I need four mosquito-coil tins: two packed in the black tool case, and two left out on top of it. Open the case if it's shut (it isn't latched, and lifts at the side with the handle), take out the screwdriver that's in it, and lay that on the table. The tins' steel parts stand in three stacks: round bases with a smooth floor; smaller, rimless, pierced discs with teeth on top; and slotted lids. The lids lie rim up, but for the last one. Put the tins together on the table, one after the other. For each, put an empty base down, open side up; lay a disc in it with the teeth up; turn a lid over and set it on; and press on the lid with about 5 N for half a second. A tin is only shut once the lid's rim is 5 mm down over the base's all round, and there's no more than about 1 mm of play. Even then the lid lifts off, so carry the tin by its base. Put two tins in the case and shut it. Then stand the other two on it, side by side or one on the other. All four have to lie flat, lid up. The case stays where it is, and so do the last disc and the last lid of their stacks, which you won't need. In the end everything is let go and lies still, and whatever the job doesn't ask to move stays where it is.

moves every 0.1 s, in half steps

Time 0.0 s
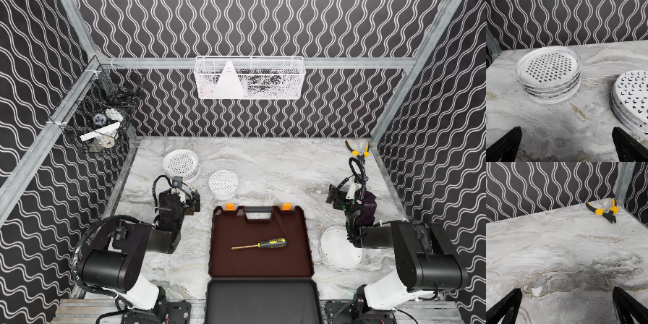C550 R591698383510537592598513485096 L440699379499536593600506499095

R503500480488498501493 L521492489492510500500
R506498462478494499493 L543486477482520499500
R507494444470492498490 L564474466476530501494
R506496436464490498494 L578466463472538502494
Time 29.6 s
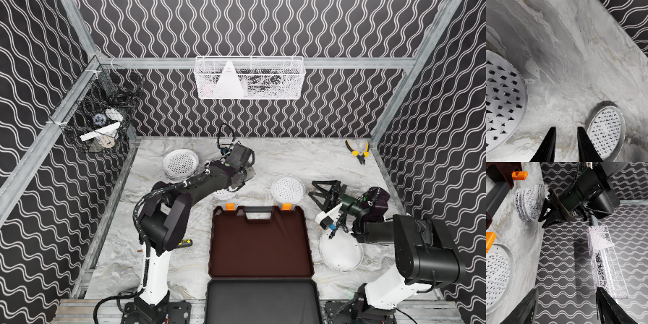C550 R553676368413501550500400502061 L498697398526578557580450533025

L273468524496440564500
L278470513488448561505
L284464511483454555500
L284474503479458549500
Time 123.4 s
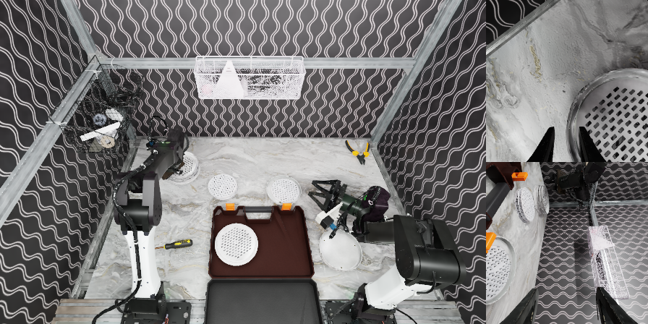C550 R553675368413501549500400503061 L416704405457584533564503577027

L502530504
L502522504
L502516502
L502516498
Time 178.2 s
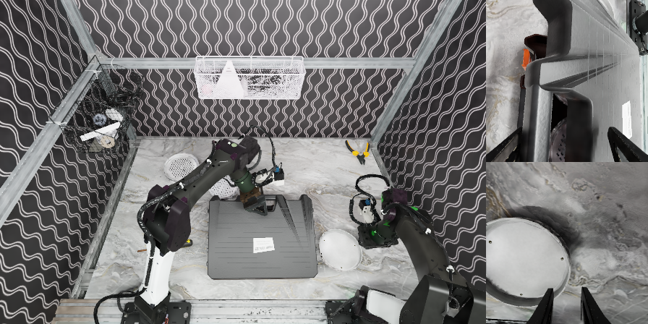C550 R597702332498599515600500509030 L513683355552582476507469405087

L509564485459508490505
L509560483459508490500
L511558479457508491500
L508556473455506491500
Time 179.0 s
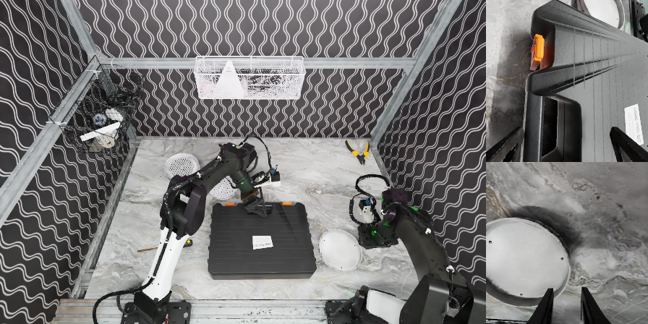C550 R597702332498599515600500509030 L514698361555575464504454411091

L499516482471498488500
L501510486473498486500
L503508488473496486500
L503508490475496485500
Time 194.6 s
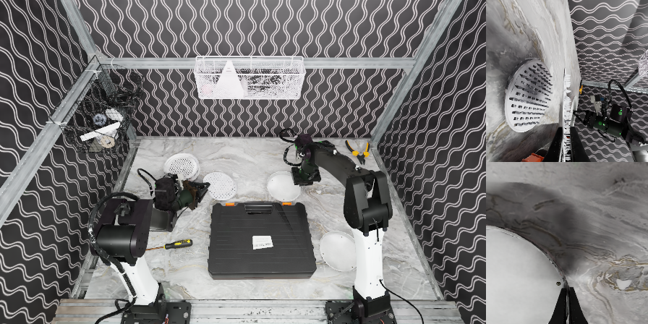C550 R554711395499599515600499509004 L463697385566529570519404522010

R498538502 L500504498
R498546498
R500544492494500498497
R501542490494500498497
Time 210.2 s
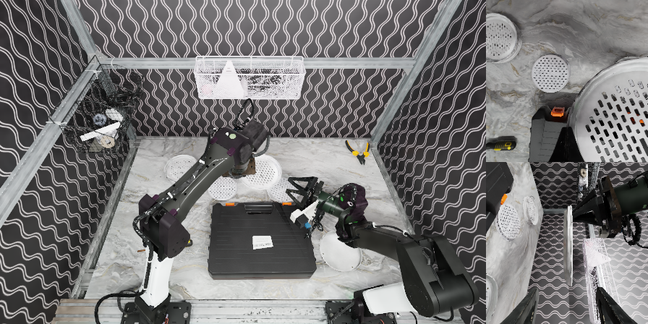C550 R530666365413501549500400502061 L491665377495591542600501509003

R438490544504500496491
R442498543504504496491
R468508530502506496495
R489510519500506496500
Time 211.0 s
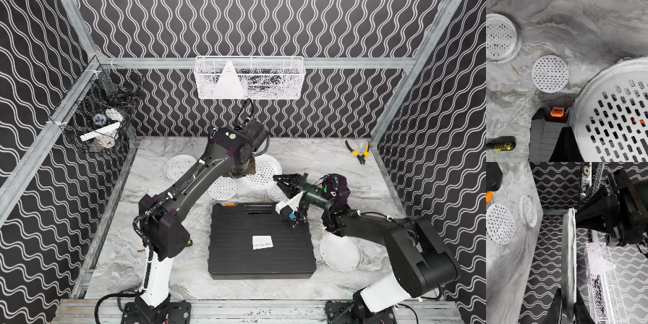C550 R521666372413503549498400502011 L491665377495591542600501509003

R502494502504502500489
R502494502504502500489
R502494502504502500489
R502494502
R502494502
R502494502
R502494500
R502496500
R502496500
R502496500
R502496500
R502496500
R502496500
R502496500 L500502496
R502496500 L500502496
L500502496
L500502496
L500502496
L500502496
hold
L500502496
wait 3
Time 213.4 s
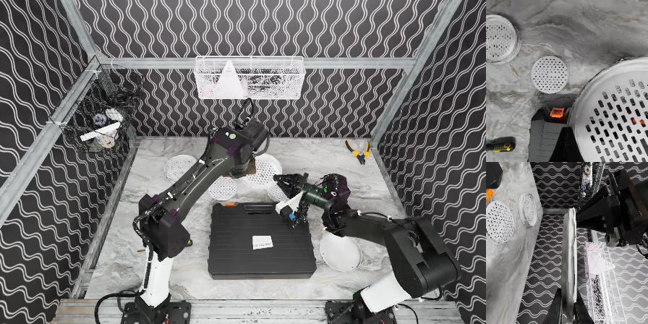C550 R521666372413503550497400501011 L491665377496590543600501508003

L498502498500500500522
L500500498500500500522
L500500498500500500516
R496496496
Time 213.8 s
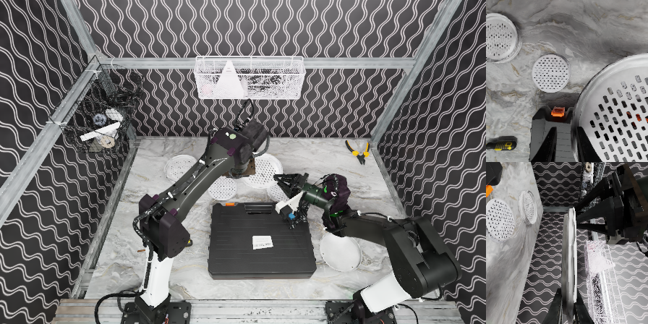C550 R522667372414503551497400501011 L491665377495591542600502508024

R496496496 L501474490502500496500
R498496496 L501448480
R498496496 L498462496507500484500
R498500496 L495482518512500471500
R496516498492496498490 L493524545511500455500
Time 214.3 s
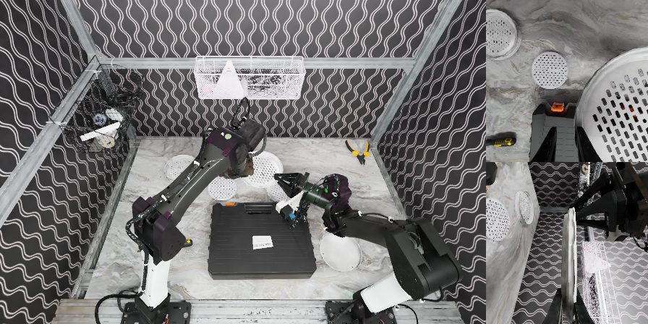C550 R522665372414502551497400499011 L490664375501591541600495509024

R496512500494496498490 L494540566511500441500
R498502500 L489556593504502432500
R498492500 L484568609498502426500
R510480491477498521490 L481574615484504427500
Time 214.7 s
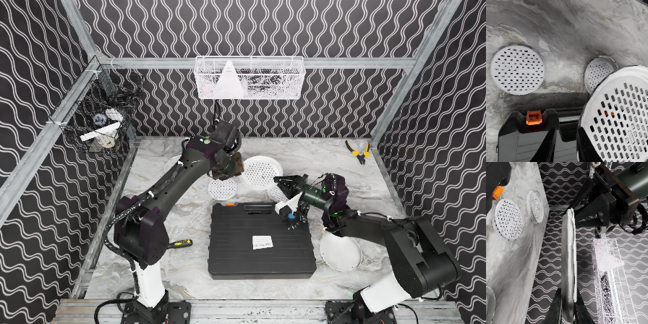C550 R522670373415508552495400506011 L490672380531588536593464509025

R517470479450494543490 L467582622472502434500
R521464477419494561490 L457588619467500452500
R521452477400492572490 L441588612466496468500
R511434481392492577490 L423566593484486493500
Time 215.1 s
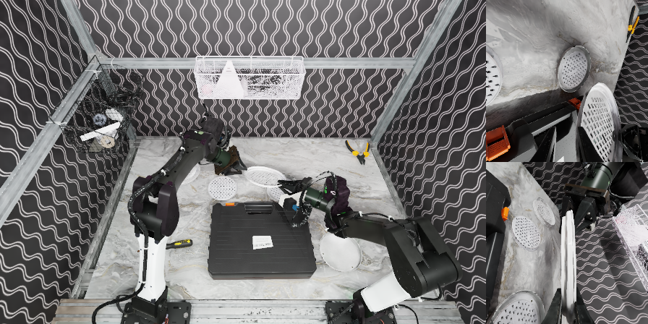C550 R526674373416513553519416550012 L493682393566574512573433516025

R505424490388492579490 L414550571495482510500
R504450504372498572490 L452518529500492508500
R503506512349498563490 L503484512510504503500
R505538512335500558490 L519476511514508499500
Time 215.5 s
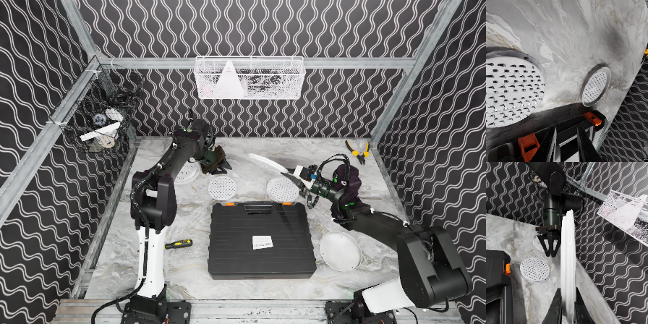C550 R527660374413505548543462582012 L482690398561578512574438527025

R507544514331504556490 L513476515516506499500
R513554515329508552490 L505478518514504499500
R517564519325510550490 L501484516512502499500
R532586526322512547490 L501486514508500500500
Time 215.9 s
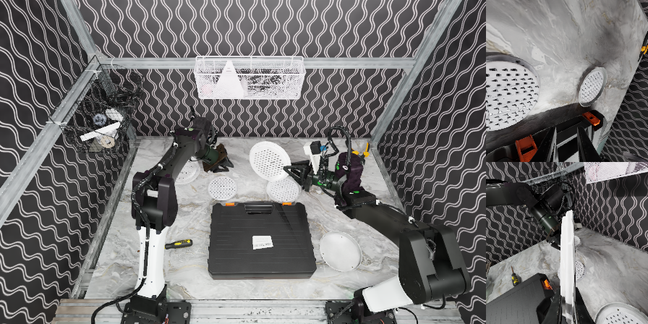C550 R530660378412514545547536581012 L484688399561578514574437522025

R544602529322510543490 L498494508
R554616529330510536490 L498496504
R557620523338508532490
R555612513363504524490
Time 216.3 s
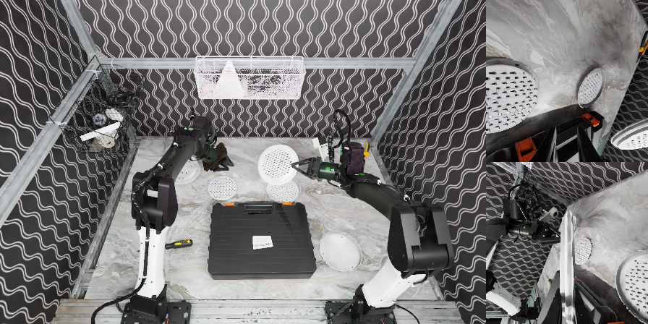C550 R540672388412528538541586531011 L484687400561577515574437522025

R550604505385500519490
R548590499415490513490
R546578497438484510490
R542566492458478508490
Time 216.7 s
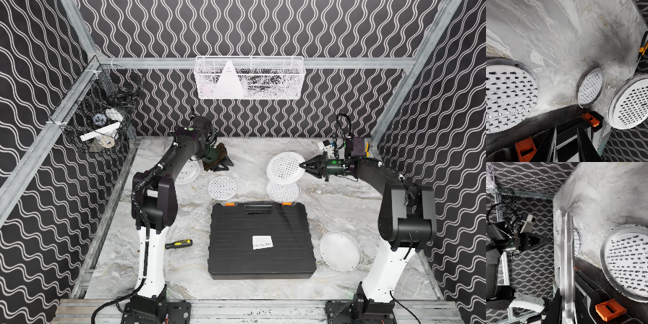C550 R549682396411536528537593499011 L484687400561577515574437521025

R537560486470476508490
R518544473474480508490
R504532464479484509490
R491520456479488509490
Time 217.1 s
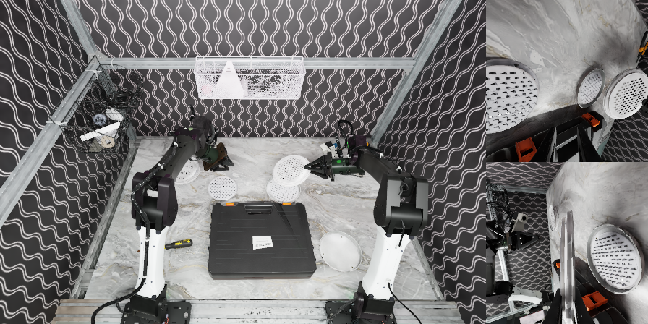C550 R554687397410538521538592497011 L484687400561577515574437521025

R490514465483490511490
R490512473485492511490
R491512477485494511490
R493512478485496509490
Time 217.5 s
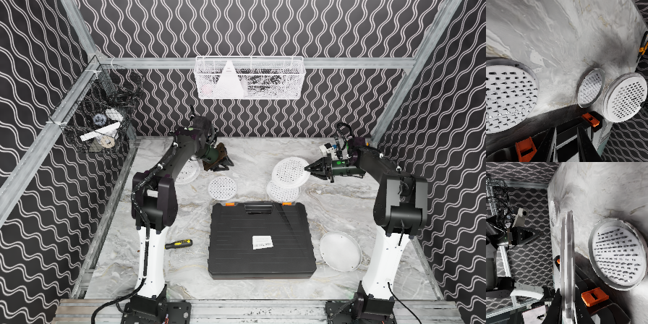C550 R554687395409537519537593497011 L484687400561577515574437521025

R495512482484498507490
R497508486488498505490
R497504490492500502490
R500502496
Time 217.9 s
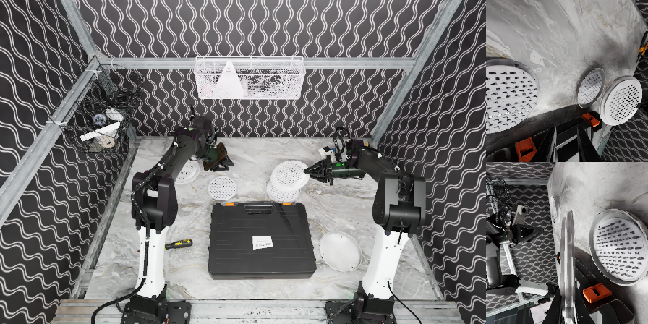C550 R553688393408535515534594492011 L484687400561577515574437521025

hold
hold
R490528503500500504490 L528508496
R480558505500500508490 L556514495
R473584510501500512490 L598526492500500500492
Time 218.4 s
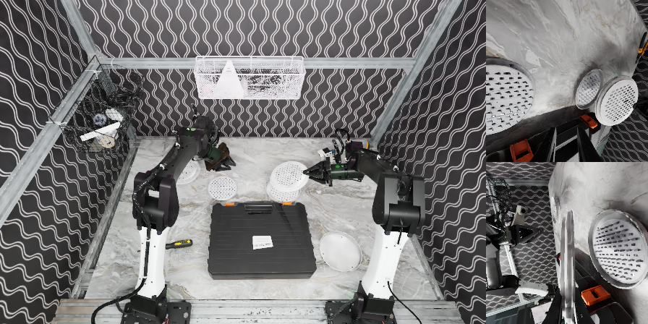C550 R552692393407533516532594492011 L488687400561577516574437521023

R467600512501500514490 L630538488500502500492
R471580514505500512490 L644550489498500500490
R481554515508500508490 L642564494496496500494
R495530516512500503490 L634568502496492502494
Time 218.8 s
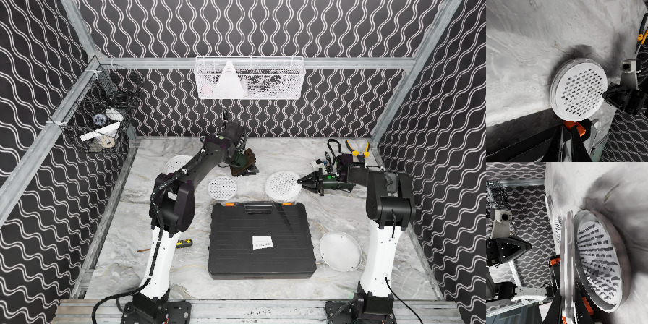C550 R549705394405528515527596489011 L512691395562577513575436518011

R503524512510500501490 L631560506498490502500
R510522503506500502490 L609544512500490500500
R520516499 L589538511500492500500
R524514497504500492514 L545530509498492502500
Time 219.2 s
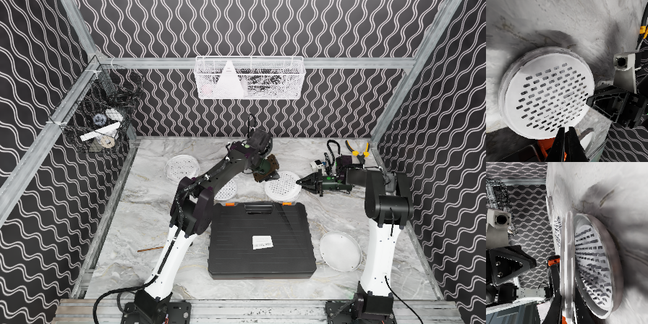C550 R549707394405526515525596491011 L530696394563577514575436518008

R528514498501500484500 L517528511498492502500
R522520501498500472512 L495528512498494504500
R516528499496500462500 L493526510498496504500
R516534495493500456506 L494526508
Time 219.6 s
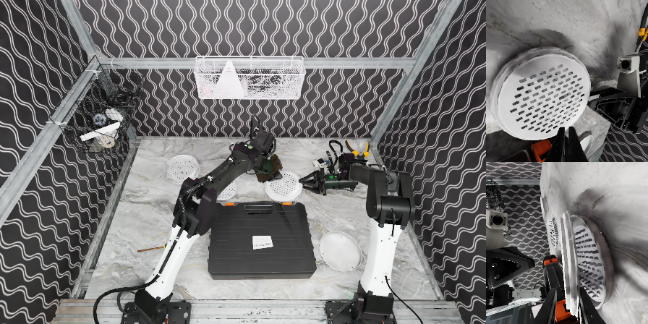C550 R552708394407534515533594491025 L532696394562577515574436519008

R518532495493502452506 L494526508
R524520495496500460508 L494524508
R530506494498500468500 L496516506
R540484496503498476500 L498506506
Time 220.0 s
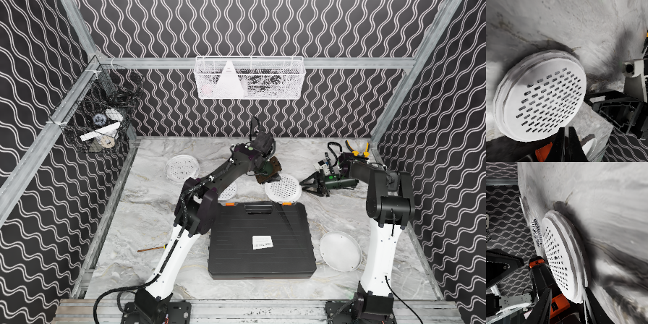C550 R555711393413547512546588486034 L532700395561578514575438521008

R548468495505498480500 L500496504
R558450493505500484500 L502494502
R564438490505500486500
R545448489505500488500
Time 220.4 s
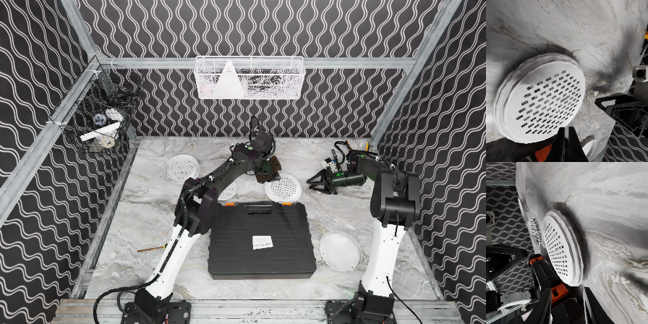C550 R562707393414550513548586486034 L532699396561578515575437521008

R525460490505498490500
R509476489503496490500
R504484494503496490500
R506486498505498490500
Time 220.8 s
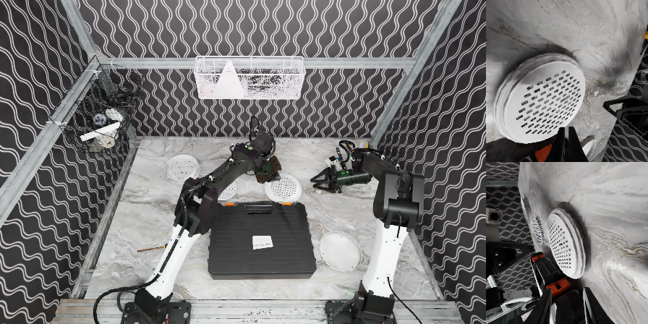C550 R564704392415550513549586486034 L532699396561578515575437521008

R506488500505498490500
R504488500506498492500
R502488500504498494500
R502492502
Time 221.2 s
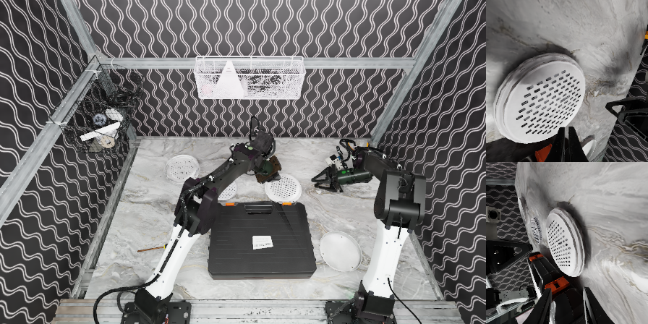C550 R565703392416553513552585488034 L532699396561578515575437521008

hold
hold
hold
hold
hold
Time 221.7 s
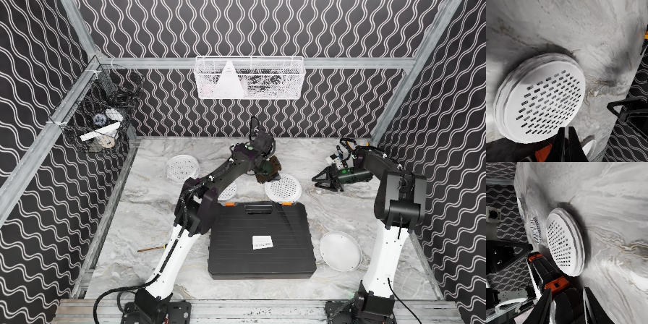C550 R565702392417554513553584489034 L532699396561578515575437521008

R490512497500500500512 L510526497
R484524495500500500512 L520554497
R477534491500500502517 L524568497
R475542489498502502510 L522578495
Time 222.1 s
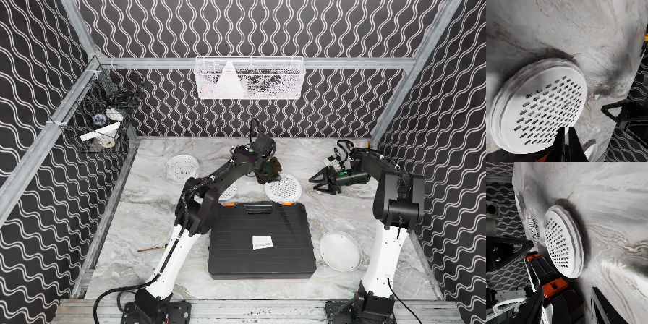C550 R563705391417554512553584489053 L533703397562577517574436520008

R480540495500502500509 L516570493
R482534499 L514556491
R486530505 L510542491
R488532505 L508538496
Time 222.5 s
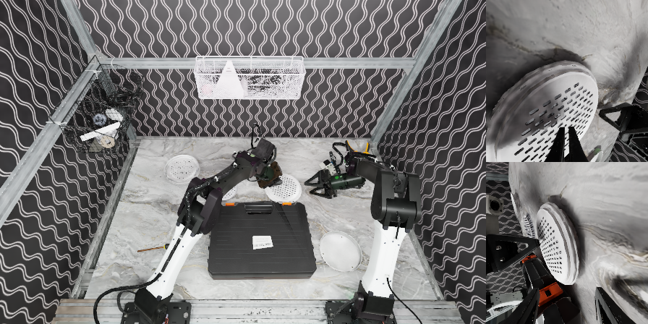C550 R560710390417554512553584490059 L534709397562577516574436520008

R484526505 L510540493
R480522503 L512542491
R474522502496504502500 L511542489
R472520500494504502500 L513542487
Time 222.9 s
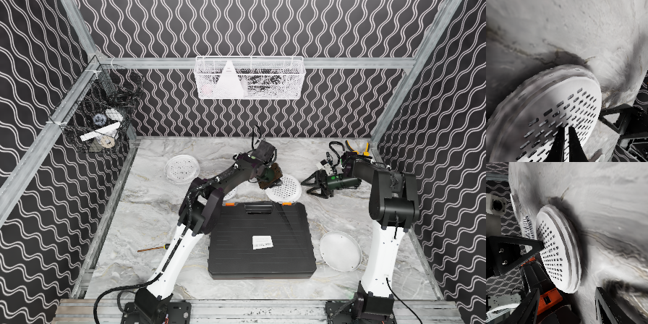C550 R557711391417554513553584491059 L535711397562577517574436520008

R474516502494504500500 L511536487
R474512504 L507530490
R484512503 L505528490
R492512500 L503528490494498502500
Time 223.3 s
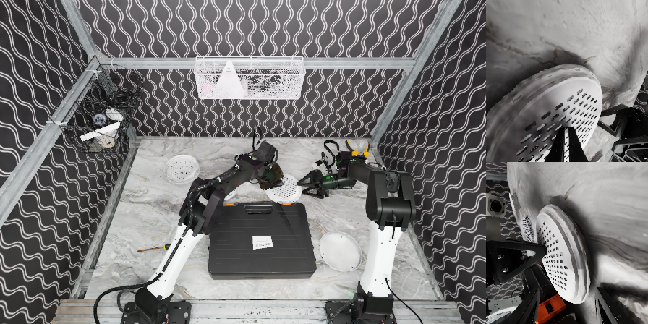C550 R553712392417554512553584490059 L536712397562576517574435520008

R500510500 L503528490494498502500
R502510498 L503528488494498504500
R502510498 L501528488496500504500
R502510498 L499528488494500504500
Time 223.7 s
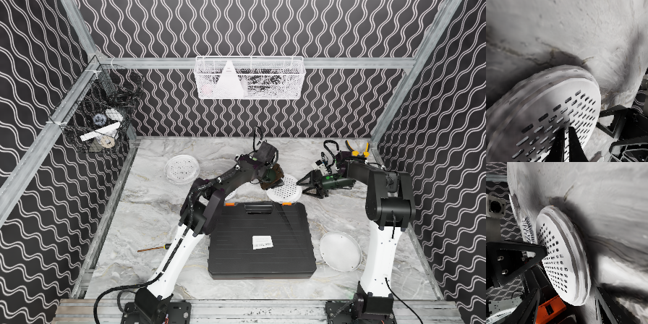C550 R553712392417554513553584489059 L537712397563575518573434520008

R502508498 L497526488494500504500
R502506498 L493526486492500506500
R500506498 L493526486494500506500
R500506498 L493526486494500506500
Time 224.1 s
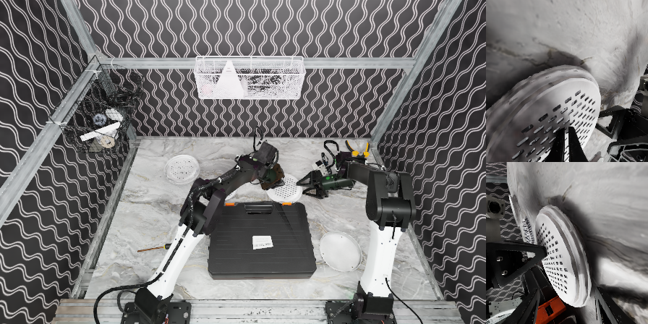C550 R553712392417554513553584489059 L537712398564575518572434519007

R500506498 L493524486494500506500
R500506498 L491524486492500506500
R500504498 L489524487492500508500
R502506498 L489524487492500508500
R502506498 L489524487492500508500
R500504498 L489524487492500508500
R502504498 L489524487492500508500
R502504498 L489524487492500508500
R502504498 L489524487492500508500
R500504498 L489524487492500508500
R500504498 L489524487492500508500
R500504498 L489524487492500508500
R500504498 L489524487492500508500
R500504498 L489524487492500508500
R500504498 L489524487492500508500
R500504498 L489524487492500508500
R500504498 L489524487492500508500
R514500497 L489524487492500508500
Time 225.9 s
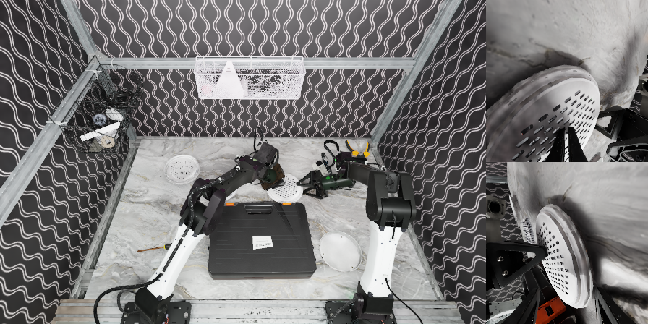C550 R553712392417554513553584489059 L538712398564574519572433519007

R528498494 L489524487492500508500
R528496494498498492500 L489524487492500508500
R524494499497498484500 L489524487492500508500
R514494505497496476505 L481498485492500508500
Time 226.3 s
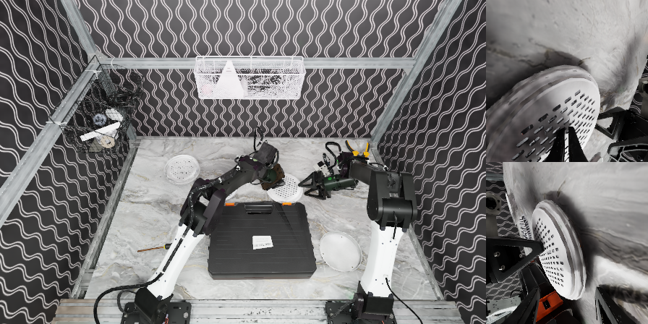C550 R555712390418557512555582488060 L538712398564574519572433519007

R507492510496494472505 L475472481492502506500
R503492512498494468505 L461452484494516500513
R495492510498492468500 L447434485496530494513
R488492509496490470500 L439428486497544488525
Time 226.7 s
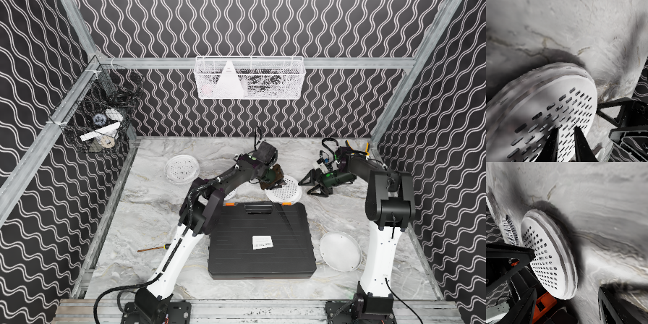C550 R556712391428569508568572488065 L536711395566574511573433515023

R489488513498490470500 L430424498501550480518
R491490513498492470500 L430432506504548472527
R492496508496492470500 L440444506506544462518
R494498506497496478500 L450458499507534453526
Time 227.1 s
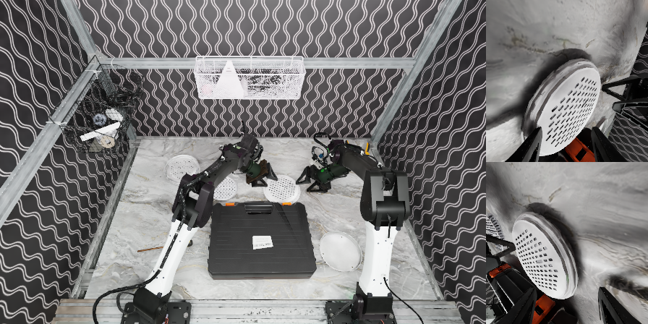C550 R555711393439579504579561492065 L524707396574568496568427504057

R496498506497498488500 L452474499507524451517
R498498504 L466478500508514465509
R498494508 L472486506507506484500
R495492510 L486482507508502494500
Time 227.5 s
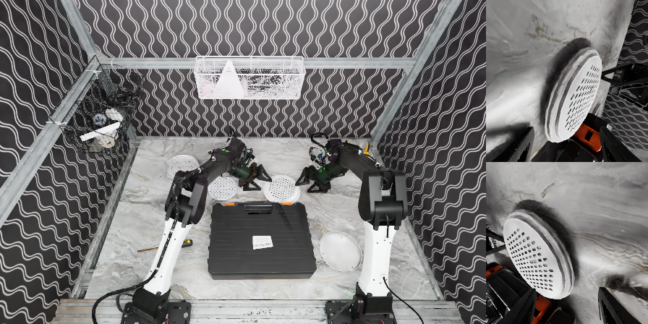C550 R555712392443582502581557491065 L518710395582557490558418504070

R495490512 L499456516515504489500
R495490510 L499450518515504489500
R494494506 L499450518515502489500
R494496502 L503450516515502489500
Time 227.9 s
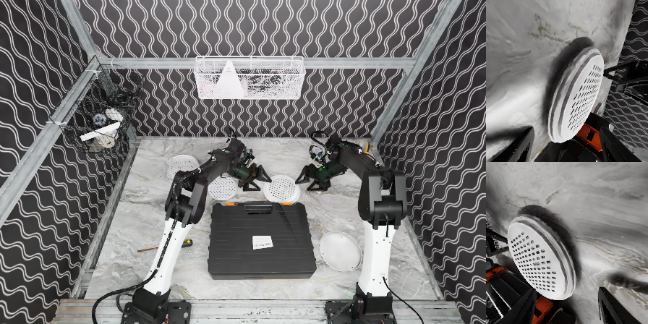C550 R555711393443582504581557492065 L518711395582557490557418502070

R496498500 L505452514513502489500
R496498500 L505454512512502491500
R496498500 L502458508508502494500
L500460508508500494500
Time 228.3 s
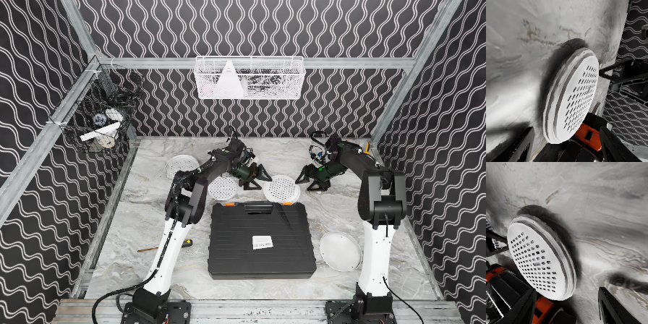C550 R555711393443582503581557491065 L519709395583555490555417499070

L500464508506500496500
L500474506
L500490504
L500506498
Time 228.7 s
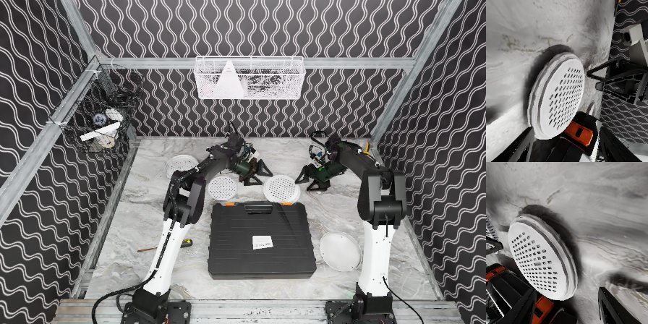C550 R555711393442582503581558491065 L519703397584553492553415496070

L498512496
L498512496
L498512496
L500512498
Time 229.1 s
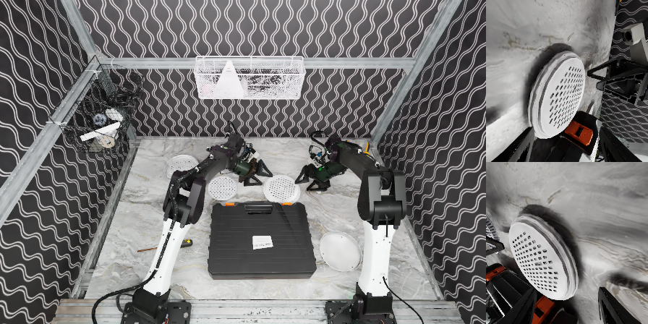C550 R555711393442581503581558491065 L519704396584553492553415496070

L500510500
L500510500
L500510500
L500508500
L500508500
L500508500
R486504495 L496520496
R469508488500500496500 L492532492
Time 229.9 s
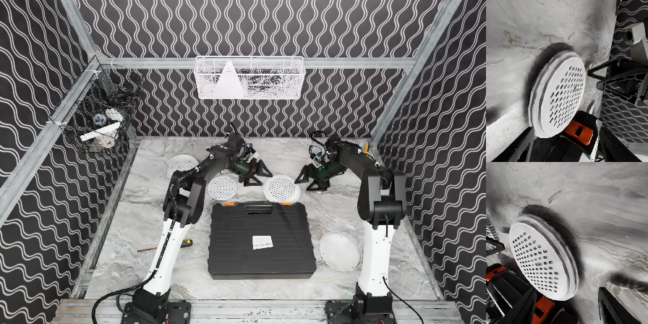C550 R554711393442581503581558491065 L519704396584554492553416497070

R463512486 L491540490
R467516484 L491542490
R484514493 L496532496
R498514502504504496500 L500526502
